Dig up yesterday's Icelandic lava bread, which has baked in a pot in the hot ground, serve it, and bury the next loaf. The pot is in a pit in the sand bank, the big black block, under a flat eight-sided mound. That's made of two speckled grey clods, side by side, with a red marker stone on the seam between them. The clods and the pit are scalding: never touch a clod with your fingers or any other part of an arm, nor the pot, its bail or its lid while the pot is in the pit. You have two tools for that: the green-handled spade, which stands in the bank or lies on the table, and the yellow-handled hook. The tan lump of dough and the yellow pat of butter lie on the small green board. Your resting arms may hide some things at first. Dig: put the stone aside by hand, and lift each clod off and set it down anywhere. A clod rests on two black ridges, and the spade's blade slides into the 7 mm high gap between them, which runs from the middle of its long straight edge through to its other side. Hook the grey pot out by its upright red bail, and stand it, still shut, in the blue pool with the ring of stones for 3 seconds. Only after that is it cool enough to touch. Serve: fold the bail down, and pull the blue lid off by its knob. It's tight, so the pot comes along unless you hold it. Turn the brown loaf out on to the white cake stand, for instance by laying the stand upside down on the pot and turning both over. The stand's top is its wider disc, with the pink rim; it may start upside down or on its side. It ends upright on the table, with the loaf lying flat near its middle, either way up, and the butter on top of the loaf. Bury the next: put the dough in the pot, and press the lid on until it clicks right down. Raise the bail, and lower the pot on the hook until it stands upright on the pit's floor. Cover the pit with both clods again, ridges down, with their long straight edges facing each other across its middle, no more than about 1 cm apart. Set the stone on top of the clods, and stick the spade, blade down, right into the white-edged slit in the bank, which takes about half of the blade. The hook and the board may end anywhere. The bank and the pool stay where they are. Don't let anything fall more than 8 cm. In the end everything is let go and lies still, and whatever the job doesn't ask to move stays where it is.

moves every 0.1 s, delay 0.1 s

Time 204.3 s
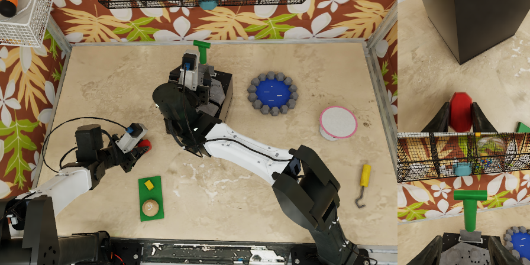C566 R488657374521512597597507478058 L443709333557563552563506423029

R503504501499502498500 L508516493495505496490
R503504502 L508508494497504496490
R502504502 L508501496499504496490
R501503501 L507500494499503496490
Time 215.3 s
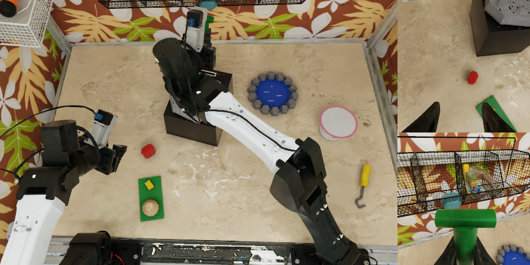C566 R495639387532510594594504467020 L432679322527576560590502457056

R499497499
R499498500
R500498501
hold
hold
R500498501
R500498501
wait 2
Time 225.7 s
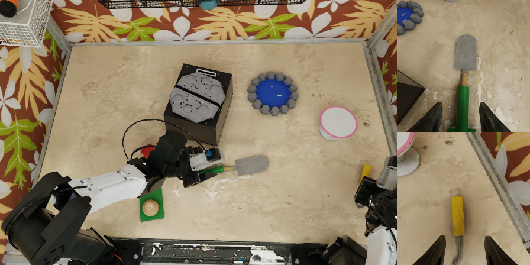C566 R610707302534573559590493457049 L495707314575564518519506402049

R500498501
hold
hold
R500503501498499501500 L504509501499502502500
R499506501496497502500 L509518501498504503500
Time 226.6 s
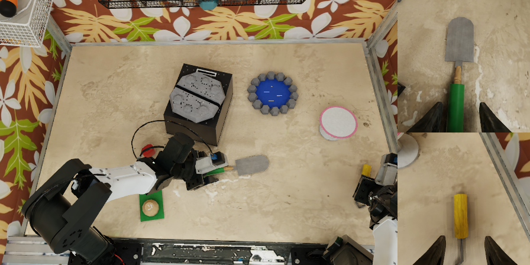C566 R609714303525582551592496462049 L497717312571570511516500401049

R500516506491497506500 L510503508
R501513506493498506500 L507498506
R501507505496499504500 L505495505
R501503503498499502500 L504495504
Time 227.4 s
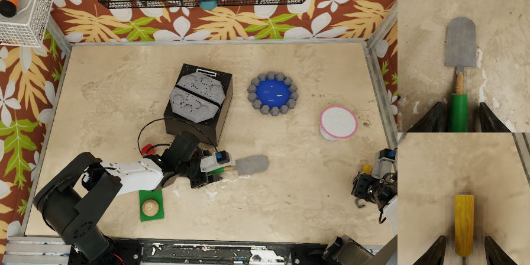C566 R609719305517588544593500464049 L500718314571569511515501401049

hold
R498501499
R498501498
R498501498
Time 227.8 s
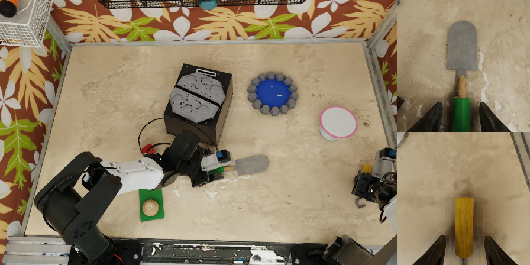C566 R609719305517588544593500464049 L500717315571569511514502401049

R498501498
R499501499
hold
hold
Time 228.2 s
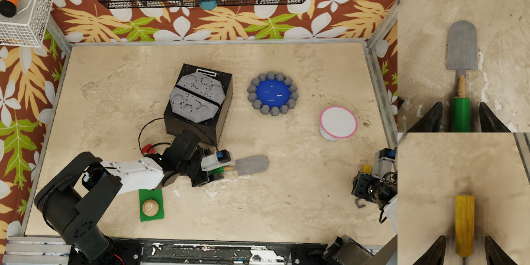C566 R609719305517588544593500464049 L500717315571569511514502401049

hold
R500500500500500500460 L500500499499500500460
R500500500500500500460 L500500499499500500460
R500500500500500500469 L500500499499500500470
R500500500500500500482 L500500499500500500482
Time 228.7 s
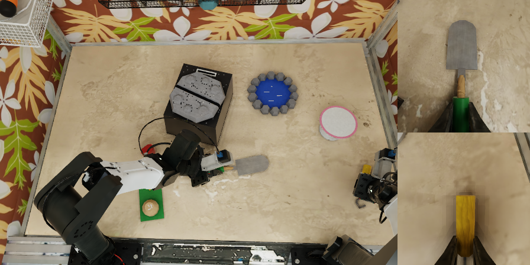C566 R609719305516588544593500464019 L500718314571569511514502401019

R500500500500500500482 L500500499500500500482
R500500500500500500482 L500500499500500500482
R498496498501502500490 L496491497496497504490
R497493497503504500490 L492482496493494507490
R497481496507504496490 L490464494493493508490
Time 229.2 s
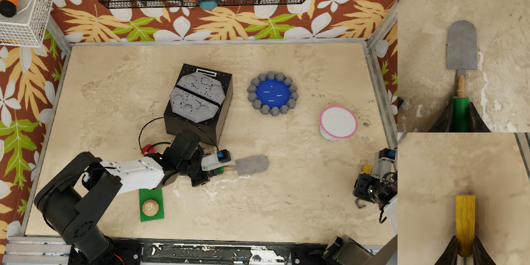C566 R608719305516588544593500464019 L500717314570571510514500401019

R498472496511504491490 L490447493496492506490
R486473501510495490490 L488436493499490504490
R475478507507486490490 L484435490500488504490
R460485515507477490490 L473441485499485505490
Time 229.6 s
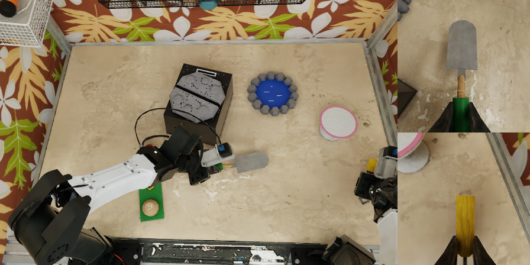C566 R607708308523579556594495467019 L498702312566574511519497402019

R451488518508471489490 L464445482498482506490
R443489519511467489490 L451449481498476506490
R441489521514466491490 L443450482499472506490
R441488520516466492490 L432458486500465504490
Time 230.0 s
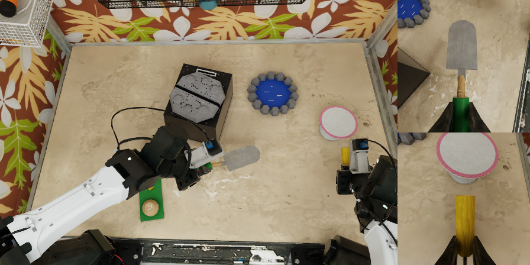C566 R586702316506571570599487505019 L487682305561576522537498407019

R441486520517466493490 L424465490501461503490
R441482519518466493490 L423475501503456499490
R440479518520466494490 L423484510505454496490
R438478517521466495490 L434499518506459496490
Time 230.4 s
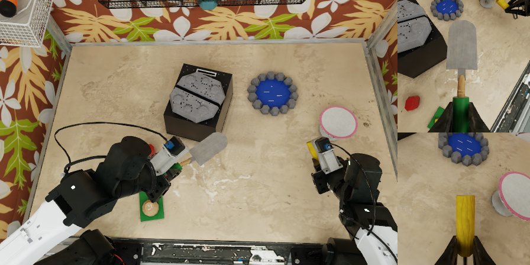C566 R565698323481561577589477540019 L468669302552573545567499425019

R436478515521466496490 L447508520507466495490
R434478513522465498490 L469513521506477496490
R433475513523465499490 L485513522507485496490
R431472512526465500490 L499510523508492496490
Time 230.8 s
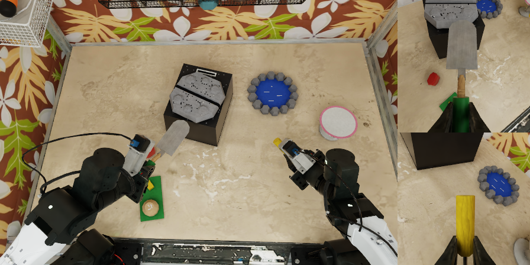C566 R543696326454553571567468567019 L456675306540572557583499444020

R427469512528465502490 L505508523510496496490
R424466511531465504490 L503515520507496498490
R423467509532465506490 L500520517504496500490
R426472500532467507490 L498511514504495499490
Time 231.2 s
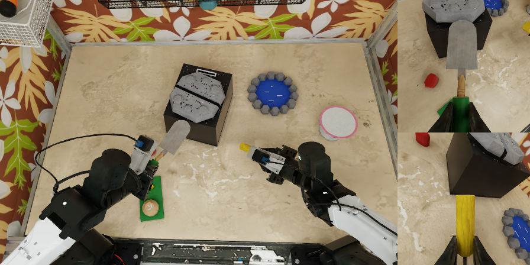C566 R522696327433546558541458581019 L458682308539572557583499445020

R428475493532469509490 L498500513506496498490
R444488485522476507490 L498492512507496497490
R459500482512483505490 L498489512508496497490
R479496490507492504490 L498490510507496498490
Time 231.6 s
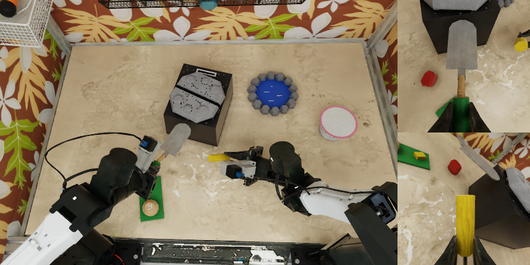C566 R498698322415535539514443581019 L458687309537574556584499446020

R490492497506497504490 L497491510507497498490
R496487503506500504490 L497492508506497498490
R497488504505500504490 L497495506504497499490
R498491503504500503490 L499498503
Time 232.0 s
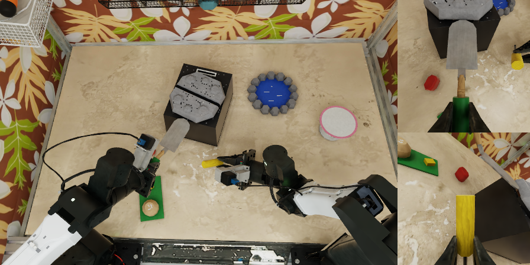C566 R496698320413533537512442581019 L457684311538570560585499447020

R498491503503500503490
R499493502503500503490
R499495501 L500502499
R500498500 L501502499
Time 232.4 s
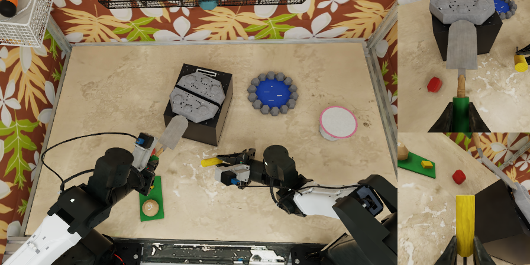C566 R495695321413530538514439578019 L457684312537569562586500449020

L501501499
R501503499
R502504499
R502504499
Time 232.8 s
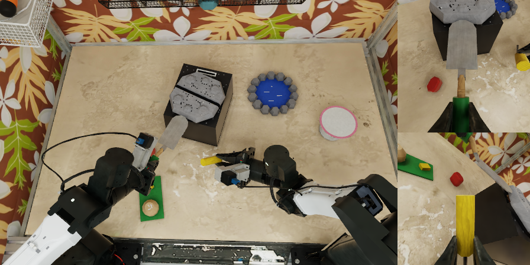C566 R495695321412529538514439578019 L457684312537570562586500449020

R502503499
R501503499
R501502499
R501502499
R501502499
R501502499 L500501500
R501502499 L500502500499500501490
L501503502498500501490
L502503503498500502490
L501504503497500502490
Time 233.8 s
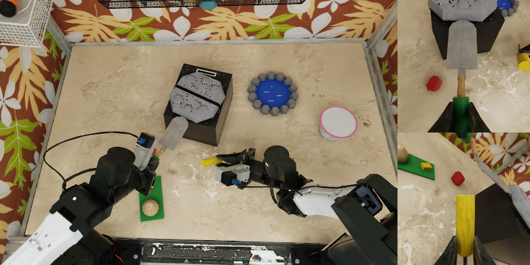C566 R495695321412529538514440578019 L457686312535572560586500449020

L502503503498500502490
L502502504
L502501504498500502490
L502499505
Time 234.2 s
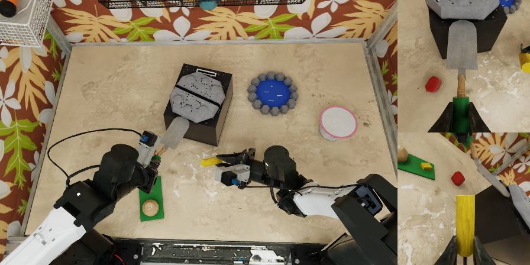C566 R495695321412529538514440578019 L458686313535572559586500449020

L502498505498500501490
L501499503
hold
L499502498
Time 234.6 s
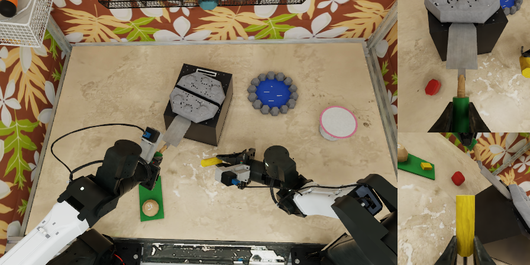C566 R495695321412529538514440579019 L459686315535573559586501449020

L499502498
L499502498
L499502498
L499502498
L498502498
L498502498
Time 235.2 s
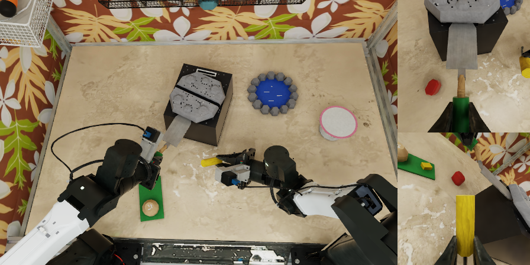C566 R495695321412529538514440579019 L459686315534573559586501449020

L499502498
L499502498
L499502498
L499502498
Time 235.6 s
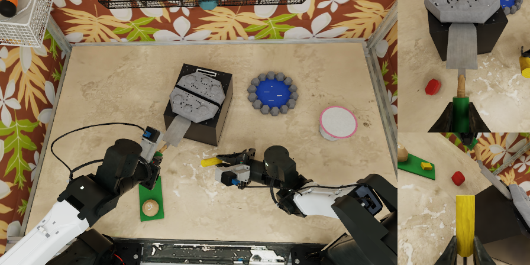C566 R495695321412529538514440579019 L459686315534574558586501449020

L502502505497500502490
L506501511496500503490
L509499518496500503490
L511497521497499502490
L511499520497499502490
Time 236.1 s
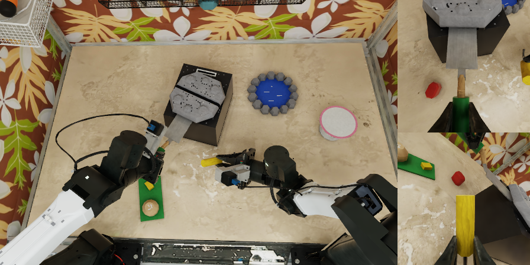C566 R495695321412529538514440579019 L462685320532577555586501449020

L511500520
L512499521
L512499522499500501490
L509499516
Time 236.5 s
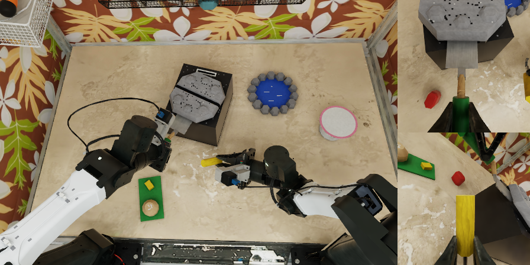C566 R495695321412529538514440579019 L465685325530579553586501449020

L505499509
L502499504
L501499502
L501499502
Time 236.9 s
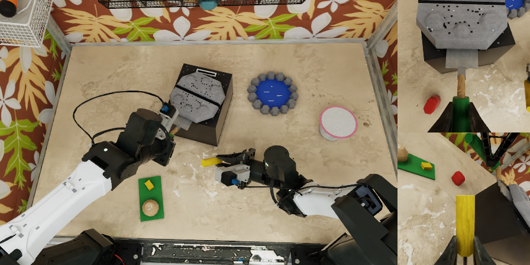C566 R495695321412529538514440579019 L466685327529580553586502449020

L501499502
L501499502
L501499502
L501499502
L501499502
L501499502
L501499502
L501499502
L501494502502499498490
L501489503504499497490
L500482501505499497490
L498476499506499496490
L496465500508497495490
L494457502510495494490
L490454514507492496490
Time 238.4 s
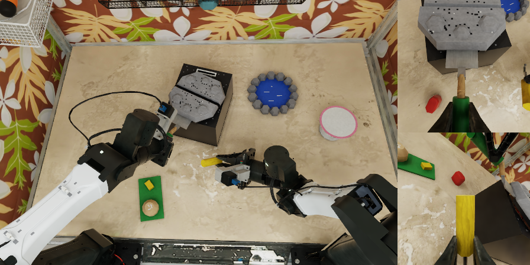C566 R495695321412529538514440579019 L466681327531578555586502449020

L486453526504489497490
L478455543504485498490
L473463552504483498490
L467478552504485499490
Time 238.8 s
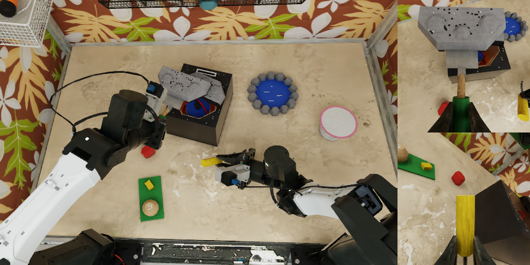C566 R495695321412529538514440579019 L462669337527574561591501458020

L465485550505487499490
L462494546505488498490
L462498546507489498490
L463504544509491498490
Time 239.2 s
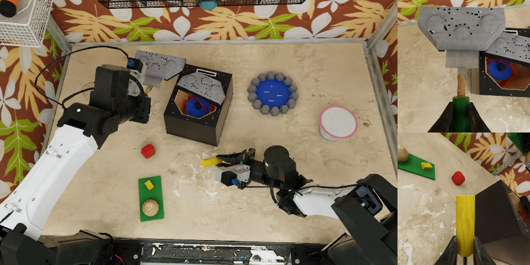C566 R495695321412529538514440579019 L447671353514576563597502476020

L465508541510492498490
L471513535510494498490
L476521528508495499490
L482525522507497499490
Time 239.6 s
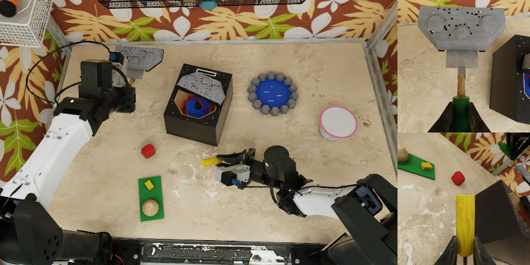C566 R495695321412529538514440579019 L436677362508575566599502485020

L485525519507497499490
L488523517507498499490
L490521517508498499490
L493520516508499499490
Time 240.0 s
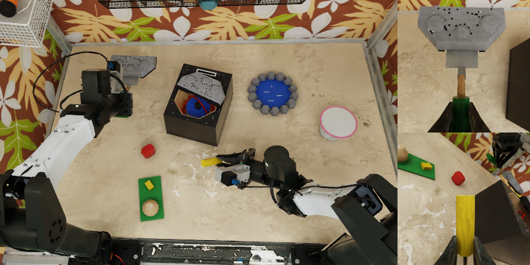C566 R495695321412529538514440579019 L431690365505576565599502489020

L494521515508499499490
L496524511506499499490
L496527508504498499490
L498524506502498500490
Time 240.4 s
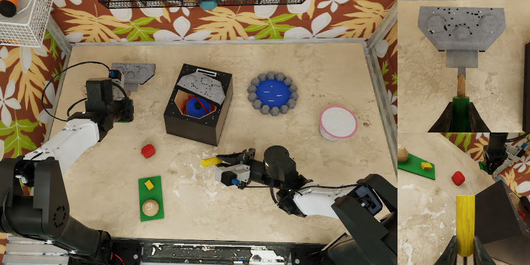C566 R495695321412529538514440579019 L428703366504576565600502491020

L499521507501499500490
L500517507500499500490
L500516507499499500490
L500516507498499500490
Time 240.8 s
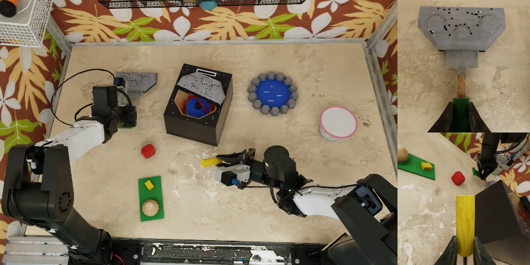C566 R495695321412529538514440579019 L428712365504580560600502491020

L500515508499499500490
L500505510
L500503506
L500501502
